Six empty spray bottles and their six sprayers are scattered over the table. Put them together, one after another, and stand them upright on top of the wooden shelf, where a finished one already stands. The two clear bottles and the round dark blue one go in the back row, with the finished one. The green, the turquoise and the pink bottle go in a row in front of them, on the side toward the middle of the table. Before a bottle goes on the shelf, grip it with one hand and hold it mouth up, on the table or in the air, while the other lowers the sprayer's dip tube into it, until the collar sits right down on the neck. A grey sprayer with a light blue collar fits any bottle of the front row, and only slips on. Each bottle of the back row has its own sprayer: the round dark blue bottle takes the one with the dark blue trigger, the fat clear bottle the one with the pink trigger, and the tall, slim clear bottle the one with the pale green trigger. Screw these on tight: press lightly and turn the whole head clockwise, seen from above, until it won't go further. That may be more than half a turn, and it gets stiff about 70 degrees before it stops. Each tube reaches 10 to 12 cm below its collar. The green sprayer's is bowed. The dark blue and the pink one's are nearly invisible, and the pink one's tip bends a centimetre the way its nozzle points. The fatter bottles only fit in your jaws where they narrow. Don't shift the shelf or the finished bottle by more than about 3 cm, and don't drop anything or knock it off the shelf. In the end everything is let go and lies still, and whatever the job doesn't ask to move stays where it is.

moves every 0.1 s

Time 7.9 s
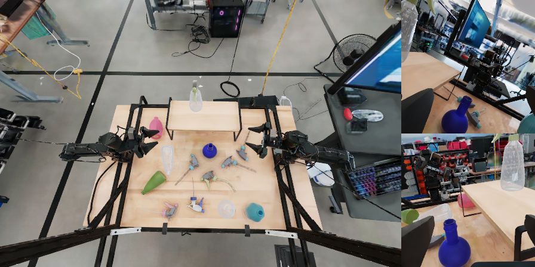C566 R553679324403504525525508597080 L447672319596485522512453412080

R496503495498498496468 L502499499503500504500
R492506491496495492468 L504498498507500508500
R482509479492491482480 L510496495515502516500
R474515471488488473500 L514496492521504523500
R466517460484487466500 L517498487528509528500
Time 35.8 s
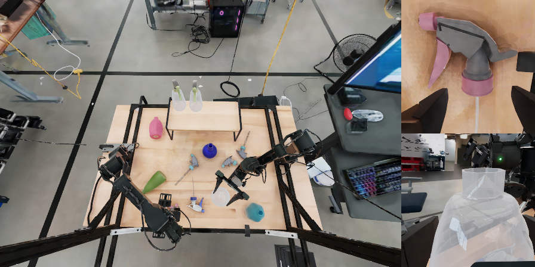C566 R518693254430503429429489569072 L450725235483599499493498400054

R472476550502547509490 L500524501
R472475552500547508490 L499515501
R473475552498547508490 L499509501
R474475550496547507490 L500504499
R476475550494547507490
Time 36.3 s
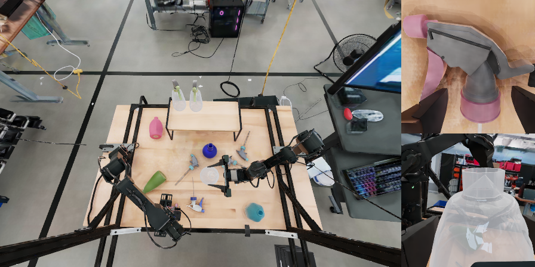C566 R503681278401490502503484599072 L450731235483599499493498400054

R480479546492544506490 L500500500500500501460
R483482541491541506490 L500500501500500500460
R489487528492530504490 L499500500500500500460
R493492519493521503490 L500501501500500500468
R497497509496510502490 L501499500500500500468
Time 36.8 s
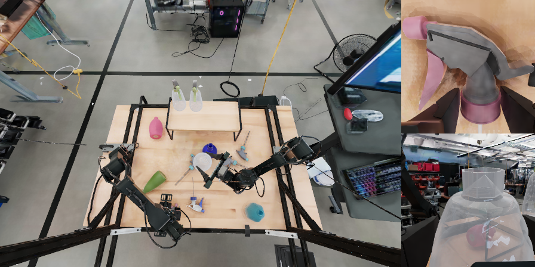C566 R497674293416486553554496584072 L450731235483599499493498400033

R499500503499504500490 L500499500500500500468
L500491500
L500485500
L501474500
L500468500
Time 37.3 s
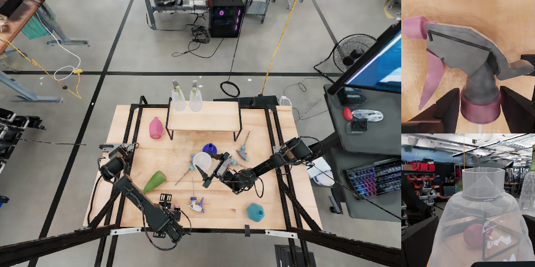C566 R496674294418486556557497582072 L450723235483599499493498400033

L499471500
L500478500
L500488500
L500494500
hold
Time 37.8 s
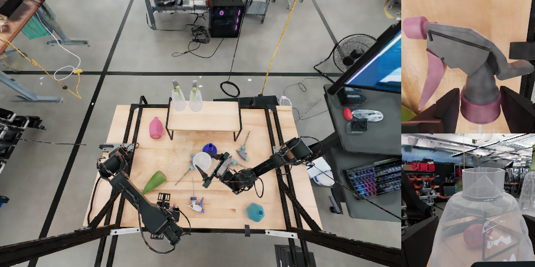C566 R496674294418486556557497582072 L450716235483599499493498400033

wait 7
L504494503499501497490
L507488506498501493490
L516475513497502484490
L523466520496504477490
L529455525496504471490
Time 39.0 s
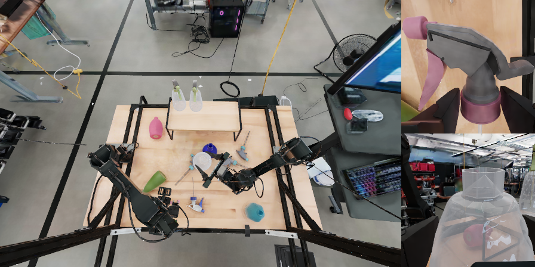C566 R496674294418486556557497582072 L457704241507600494488495401033

L531451528496502468490
L532448530497500467490
L532446530498498467490
L532446530501496468490
L532446531501494469490
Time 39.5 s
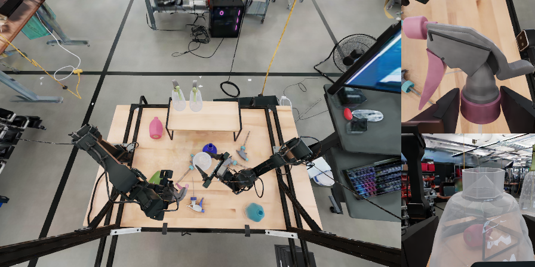C566 R496674294418486556557497582072 L473678255559580493488500401033

L531446532502491471490
L530446531503489473490
L529446532504487474490
L529445532504486475490
L529444532504483477490
